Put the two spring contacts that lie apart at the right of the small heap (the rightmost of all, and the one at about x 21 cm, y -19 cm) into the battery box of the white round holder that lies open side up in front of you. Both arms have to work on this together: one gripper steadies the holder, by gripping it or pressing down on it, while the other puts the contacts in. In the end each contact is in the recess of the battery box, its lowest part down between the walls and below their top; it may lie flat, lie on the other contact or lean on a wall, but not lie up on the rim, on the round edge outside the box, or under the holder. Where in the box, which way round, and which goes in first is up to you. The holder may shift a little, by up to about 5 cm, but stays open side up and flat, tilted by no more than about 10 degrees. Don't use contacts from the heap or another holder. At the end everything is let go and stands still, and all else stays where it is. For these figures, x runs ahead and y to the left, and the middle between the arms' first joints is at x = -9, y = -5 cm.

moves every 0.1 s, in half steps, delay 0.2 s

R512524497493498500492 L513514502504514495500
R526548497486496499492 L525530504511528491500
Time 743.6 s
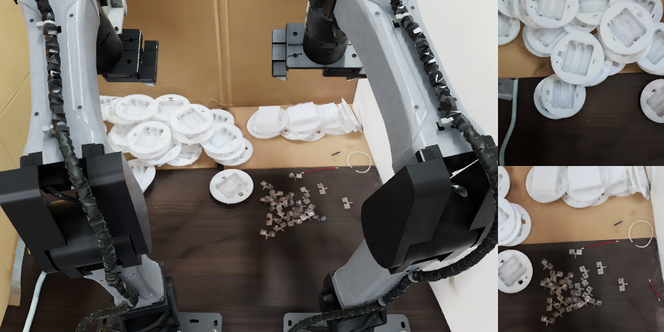C550 R525606385501588547600500498092 L450605384498588547600502500093

R536570495478494499479 L535536505515536489492
R540574493477490500484 L535526505519538489492
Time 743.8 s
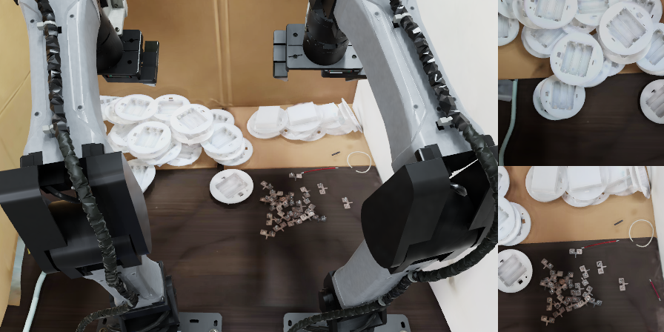C550 R527611384502591542600499497083 L452609383503588547600500495092

R535572493478488501491 L535514512522538490495
R523552496485488502500 L526506513518530492500
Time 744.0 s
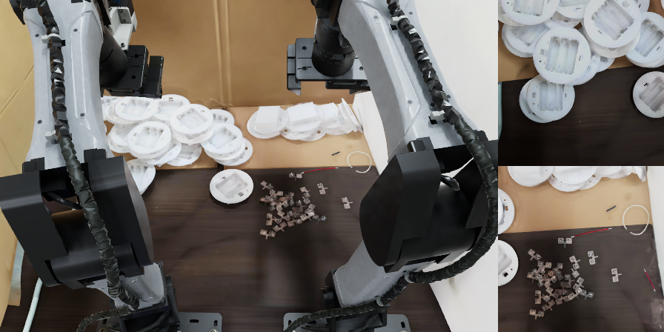C550 R530616384503593537600498497071 L453612383507587548599498489086

R521556497485486502484 L528508512517530490500
R525562499482486501484 L528512509517530490500
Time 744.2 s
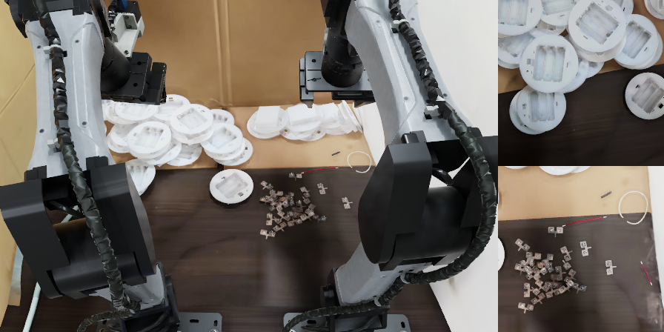C550 R534621383502595532600498498070 L455614384513585550598496482086

R535578496475488501491 L534518506519534489500
R527562498479488500500 L528510505516528491500
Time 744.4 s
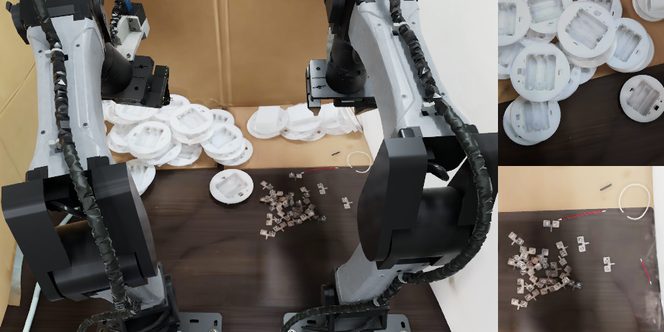C550 R535625383501596529600499500055 L456615384517584552597495476086

R523562496482488501486 L529508506517530490492
R523564496483488503487 L529508506519530489492
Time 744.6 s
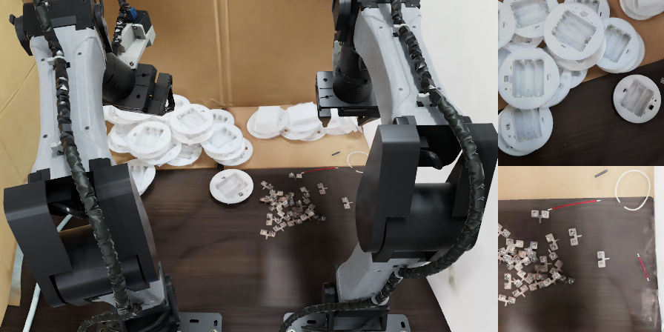C550 R539632382501598522600499502055 L458618384523582552595493469086

R530578492479488503493 L534518503519534489495
R523564496482490501500 L529510502516528491500
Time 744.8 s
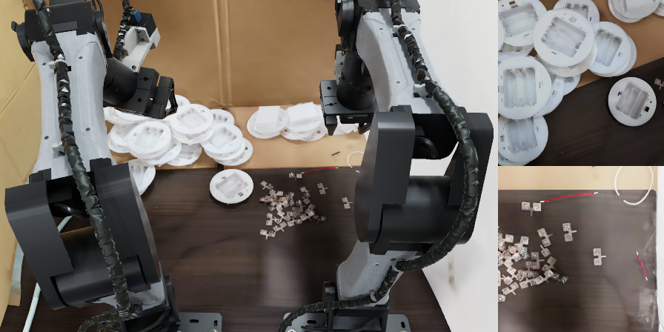C550 R541638382500599517600499504042 L460620385529580553592492462078

R517566497485490502492 L530506504517530490495
R512568497489490502492 L531508505519530489495
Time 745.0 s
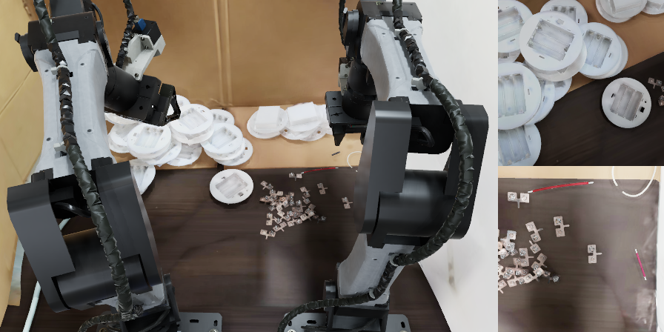C550 R543643382500599512600500505042 L462622385533579552590491458078

R518584494488492503500 L534518503518534487500
R513568495489494502500 L529512502515528489500
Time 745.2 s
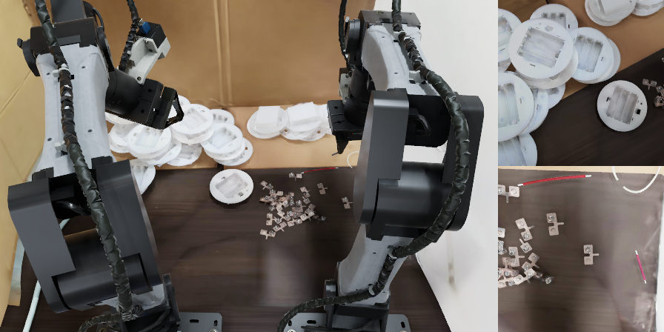C550 R545649382500600510600500507035 L463624385538576553586491451074

R507568500494496501500 L530512504518532487500
R502570503 L533518504520534486500
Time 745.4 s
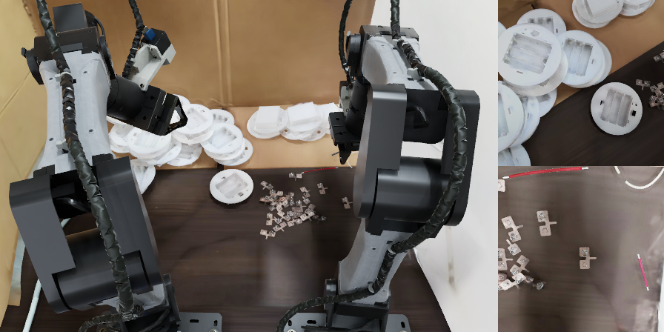C550 R546655381499600506600500508035 L465625385543574552583491445074

R503574501 L536526502517536486500
R503570501 L540530502518542483492
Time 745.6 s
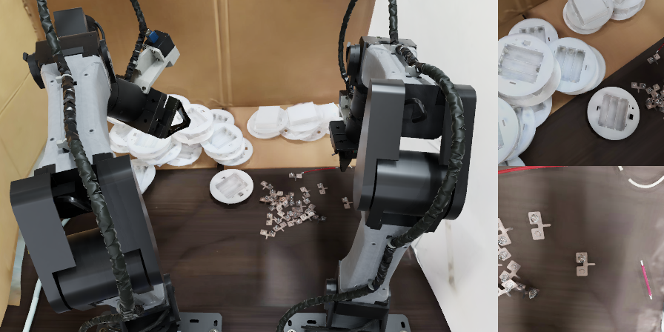C550 R546661381499600506600500509035 L467627386548571551579491439074

R503558505 L545530506521546481492
R501536506 L550538503523552480491
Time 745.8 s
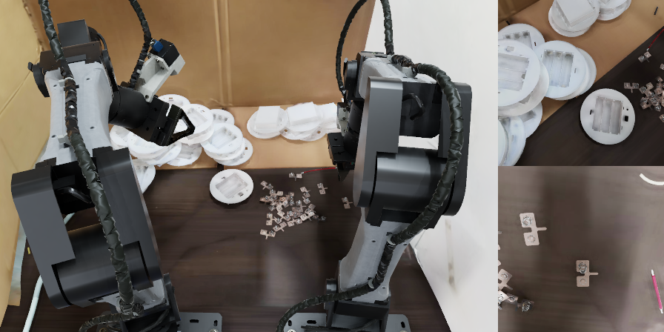C550 R546666381499600505600500509035 L469631386555568549573491432068

R502520503 L552540502525554479495
R501506502 L557544502526556478493
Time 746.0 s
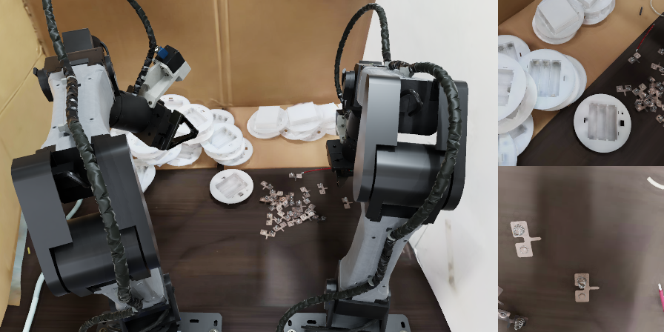C550 R546669381499600506600500509035 L471634387560566545567490426064

R500504496 L558548501528556477500
R499504491 L556558497526550478494
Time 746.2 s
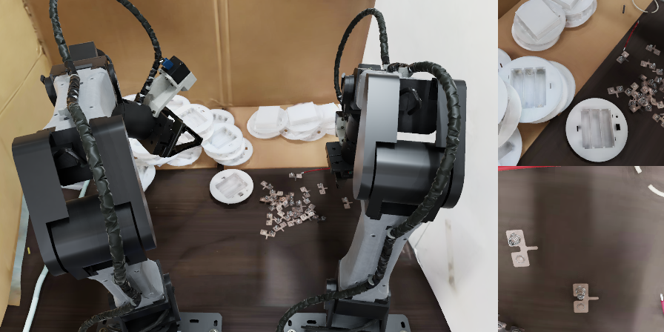C550 R546669382500600508600500509035 L474640387570561538554491416059

R500506488494498501500 L551564496526544478500
R500506488494498501500 L544560496523538480500
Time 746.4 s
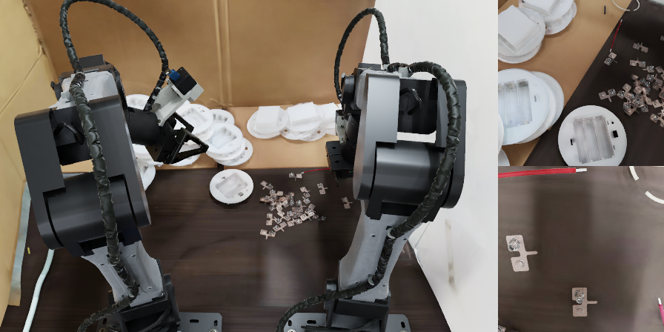C550 R546669383500600508600500509035 L477646388576557532543493410056

R500506488494498501500 L535556496520528483500
R499506487494498501500 L526546497515518487500
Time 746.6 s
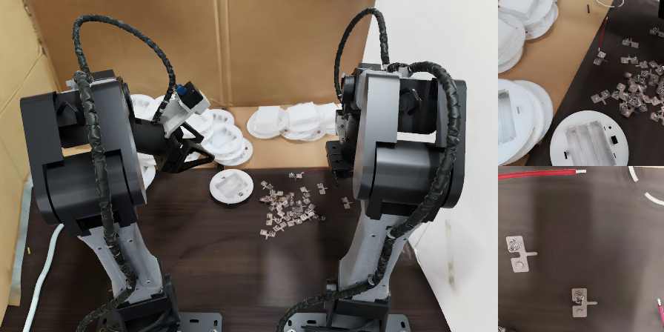C550 R546669383500600509600500509035 L480653388580553527535495407055

R499506487492500502500 L520538495512512489500
R499506487492500502500 L517530497509508488500
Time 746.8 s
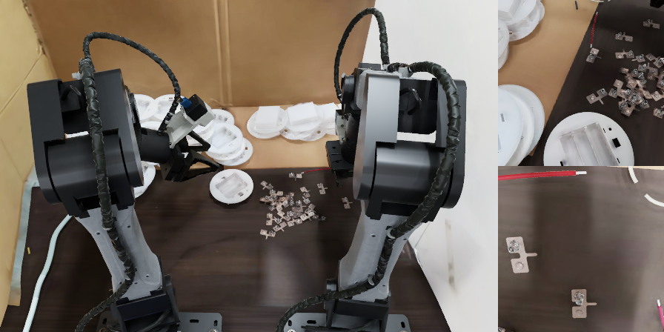C550 R546669383500600509600499509035 L480657388581552526532497405055

R499506487492500502500 L517526497506506490500
R499504487492500502500 L515514494503506489500
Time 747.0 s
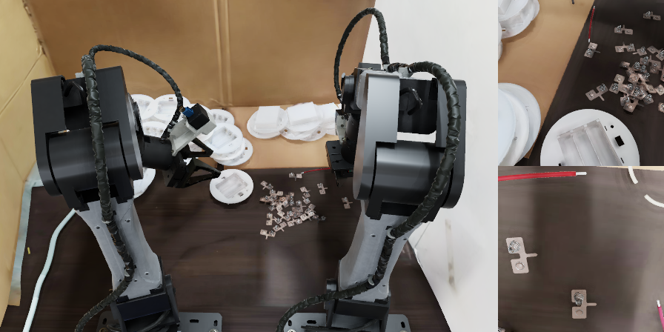C550 R546669383500600509600499509035 L481661388582551526530500405055

R499504487492500502500 L515510494501504490500
R499504487494500501500 L514510492500504488500
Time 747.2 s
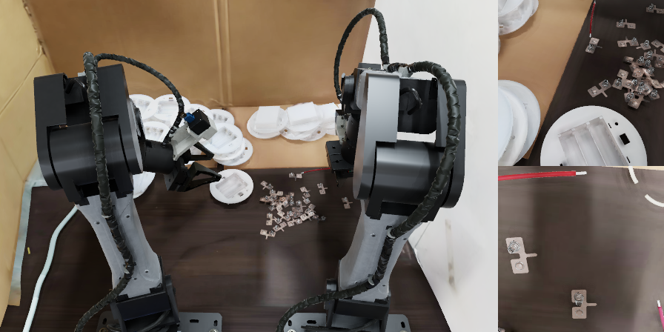C550 R546669383500600508600500509035 L481662389582551526530501405055

R499502487494500501500 L515512489497504488500
R499502487494500501500 L515514487496504489500
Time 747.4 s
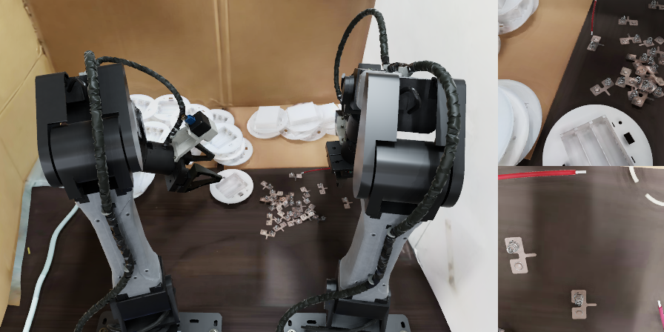C550 R546669383500600508600500509035 L481664389582551527530503404055

R499502487494500501500 L515512487496504489500
R499502487494500501500 L517510486496502489500
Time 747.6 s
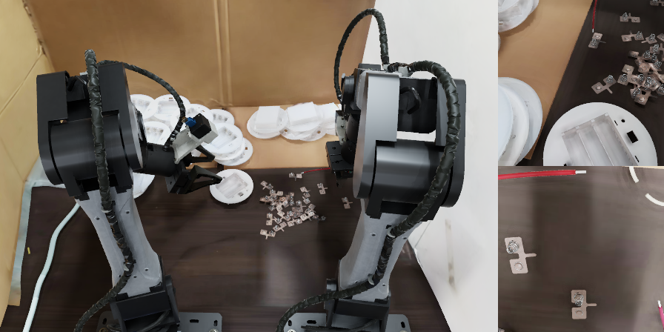C550 R546669383500600508600500509035 L481665389582551526529502404055

R499502487494500501500 L515506487496502489500
R500502488 L514502485496502489500
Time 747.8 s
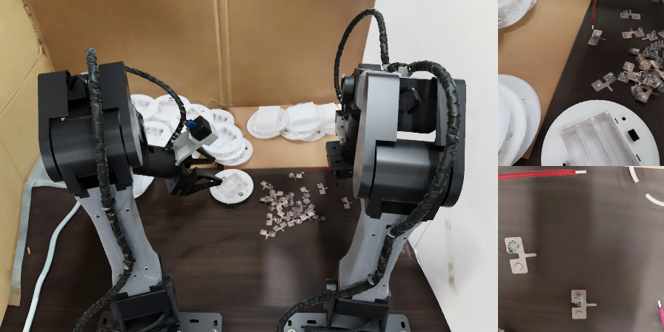C550 R546669382500600508600500509035 L481666389582551527529503404055

R499502491 L513498486495502487500
R499502494 L513498486493502488500
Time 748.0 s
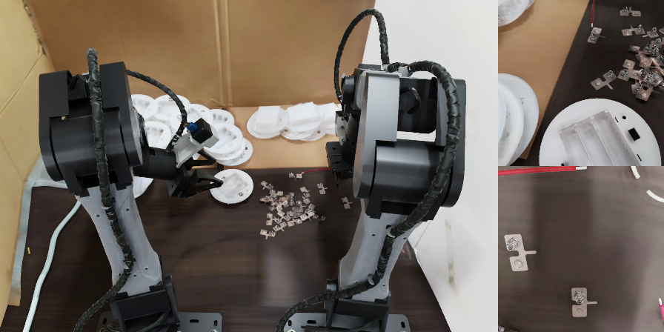C550 R546670382499600507600500509035 L481667389582551527529504404055

R498502497 L514498485493502488500
L514496485493502488500
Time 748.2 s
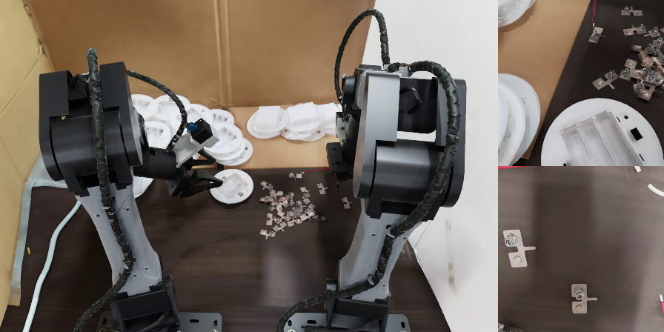C550 R546670381499600506600500509035 L481667389582551527529504404055

L514496485493502488500
L513496483493502488500
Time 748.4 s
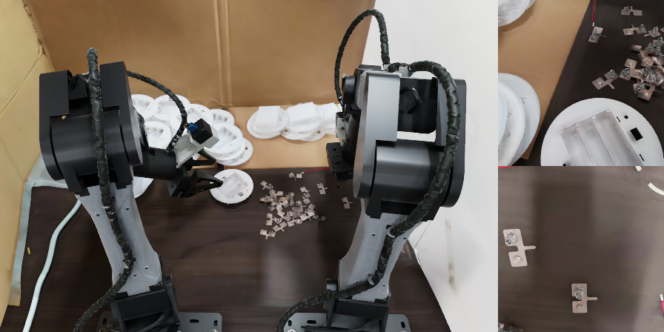C550 R546670381499600506600500509035 L481667389582551527529504404055

L513496483492502486500
L513496483492502486500
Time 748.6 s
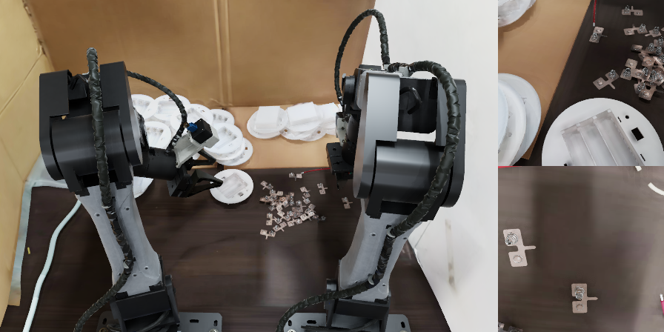C550 R546670381499600506600500509034 L481667389582550527529504404055

L513496483493502488500
L513494483493502488500
L513494483493502488500
L513494483493502488500
L513494483493502488500
L513494483493502488500
L512496484492502491500
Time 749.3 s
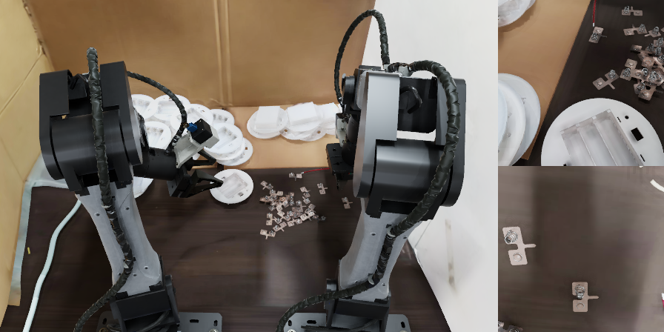C550 R546670381499600505600500509034 L482667389583550527529504404055

L509498488493502492500
L507500492494502494500
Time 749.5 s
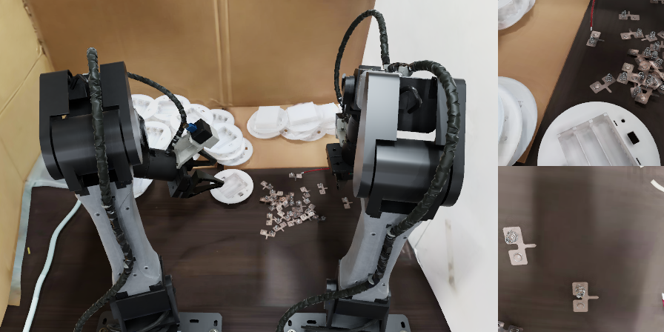C550 R546670381499600505600500509034 L482666388584548526529502404055

L505500493
L504500495
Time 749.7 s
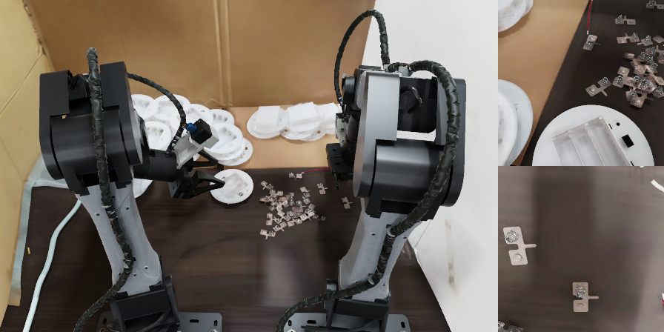C550 R546670381499600505600500509034 L482666388584547526529501404055

L502500496
L502500496
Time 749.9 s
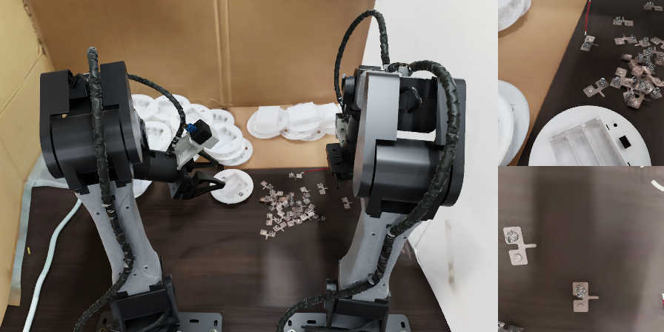C550 R546670381499600505600500509034 L483666388585547525529500404055

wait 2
R500520500 L500516493
R498536501 L499530491
R499538503 L499530491
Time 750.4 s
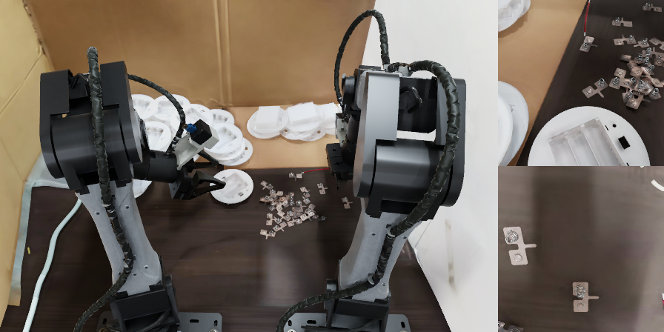C550 R546671381499600505600501509034 L483667387585547525528499404055

R500536507 L498528497
R502530515507500500500 L498522504505500501500
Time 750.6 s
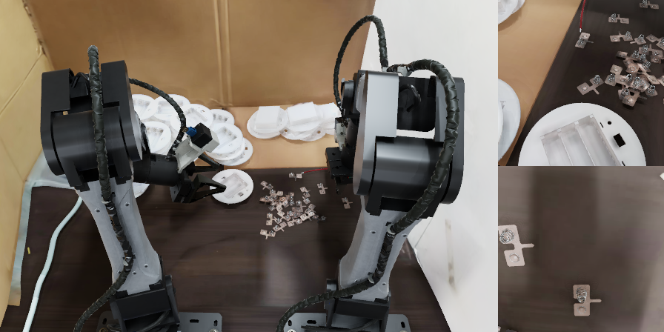C550 R546674379499600502600501509034 L483670386585547523528496404055

R502528515507500500500 L497522506506500503500
R501528513506500499500 L499522505
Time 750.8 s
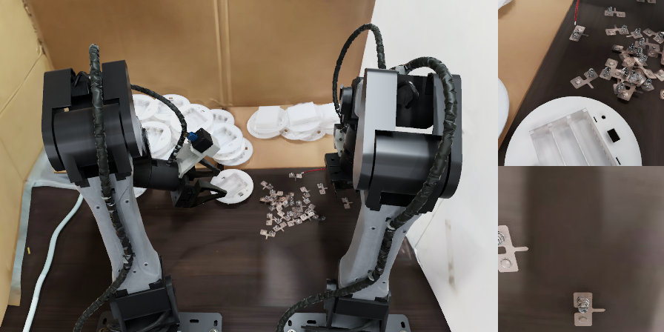C550 R546676380499600503600501509034 L483671386585547523528497404055

R501522513506500499500 L497520506
R503518512506500499500 L495518507
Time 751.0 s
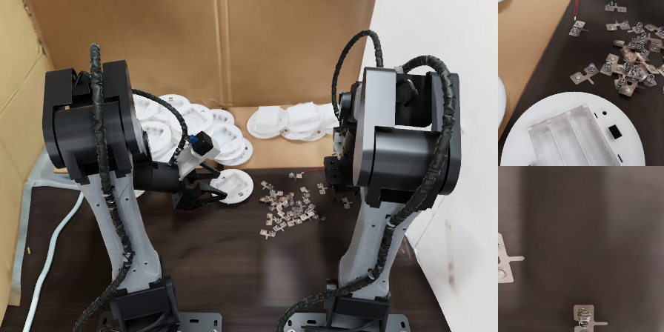C550 R546679380498600503600501509034 L483673386585547523528497404055

R503518512506500499500 L496518505
R502518511 L496518505
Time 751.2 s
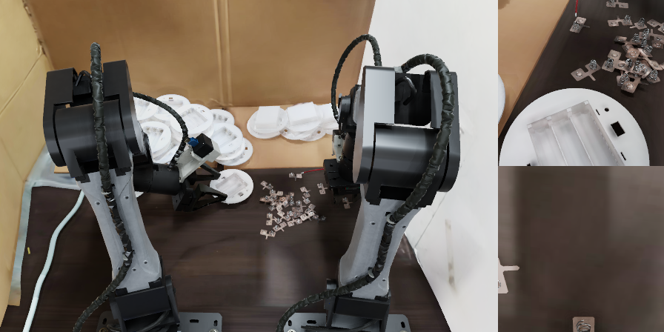C550 R546680380498600503600501509034 L483674386585547523528498404055

R502516508 L495520503
R503520505 L494522501
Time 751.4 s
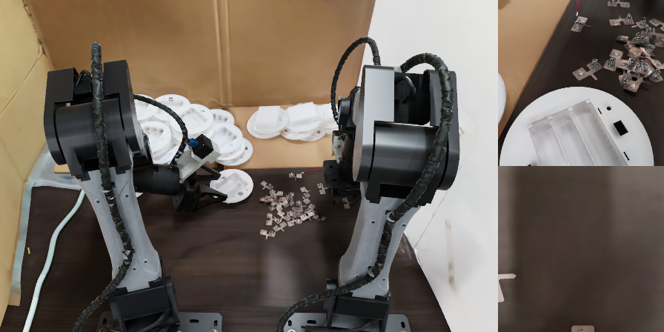C550 R546681380498600503600501509034 L483674386586545524528499404055

R501520506504500500495 L493522500499498505500
R501520506504500500495 L493522500498498508500
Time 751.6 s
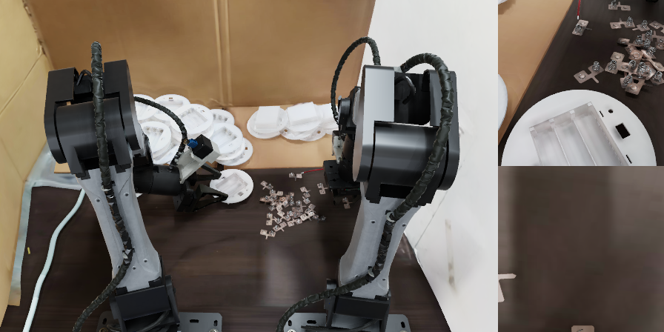C550 R546681380499600503600501509033 L484674387587544524527499404055

R499520505503500501494 L494522497498498508500
R499520503503500501494 L494522497496498509500
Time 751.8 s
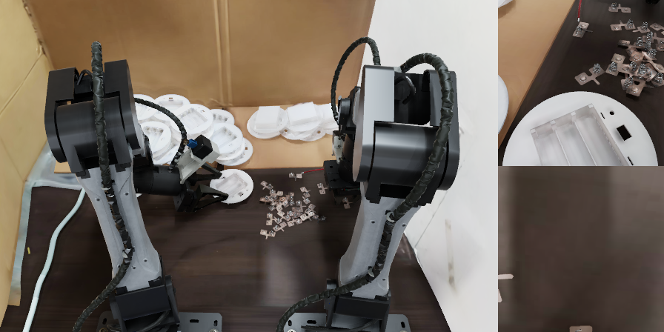C550 R546681380499600504600501509030 L484674387587543525527500404055

R499520503503500501494 L492520498496498509500
R499518503503500501494 L491520496494498510500
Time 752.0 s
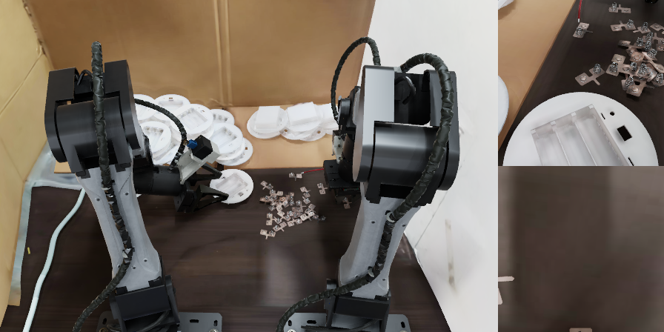C550 R546681381499600505600501509025 L484674387587543525527501404055

R499518503502500499494 L491522496494498510500
R499518498500500500494 L492522498494498510500
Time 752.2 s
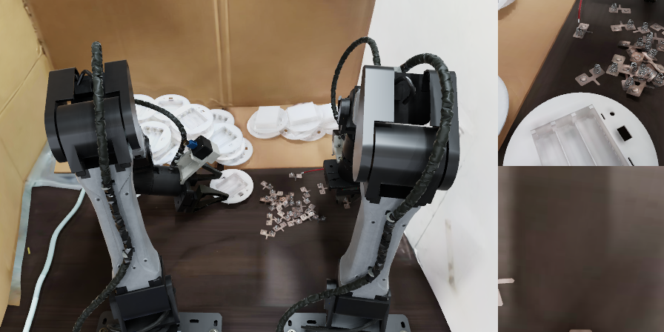C550 R546681381499600505600501510022 L484674387587543525527501404055

R499518498500500500494 L492520498494498510500
R501518497500500500494 L491520496494498510500
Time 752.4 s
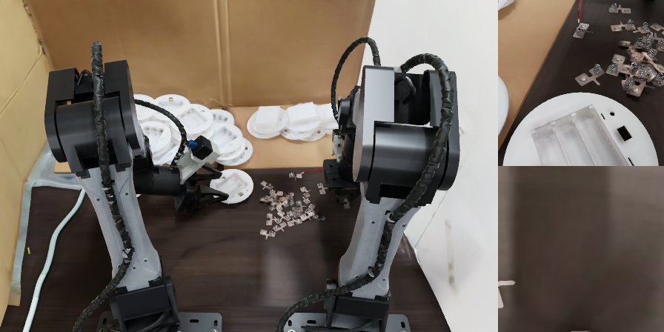C550 R546681381499600506600501510018 L484674387587543525527501404055

R500518496498500501494 L489522497494498510500
R500518496497500499495 L489522497494498510500
